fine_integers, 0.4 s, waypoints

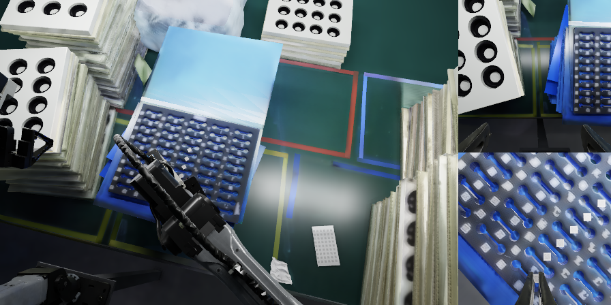R 265 82 306, 34 33 -88, 71 -70 1, 7. L 275 354 455, 47 -2 -88, -1 -100 2, 93. Camera 152 -64 943, 35 8 -93, 22 -97 0
26472,8183,30617,-26627,-11170,-6709,725,27533,35382,45528,30309,-59,7526,9320

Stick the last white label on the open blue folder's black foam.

26578,8618,30017,-26350,-11009,-7212,287,27531,35363,45536,30304,-69,7528,9320
